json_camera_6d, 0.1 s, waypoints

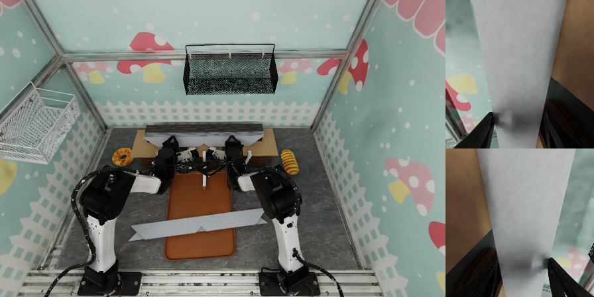R 42 -26 1017, -3 -65 76, -1 -76 -65, 59. L -221 -22 1013, -3 -65 76, 0 76 66, 59. Camera 894, 0 -63 -78
{"right": {"position": [0.042, -0.026, 1.017], "rotation": [-1.000, 0.023, -0.018, -0.006, -0.758, -0.652], "gripper": 0.059}, "left": {"position": [-0.221, -0.022, 1.013], "rotation": [1.000, -0.018, 0.019, 0.001, 0.756, 0.655], "gripper": 0.059}}

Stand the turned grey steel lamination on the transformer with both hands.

{"right": {"position": [0.044, -0.028, 1.016], "rotation": [-1.000, 0.023, -0.010, -0.011, -0.750, -0.662], "gripper": 0.054}, "left": {"position": [-0.221, -0.026, 1.012], "rotation": [1.000, -0.016, 0.020, -0.001, 0.746, 0.666], "gripper": 0.054}}
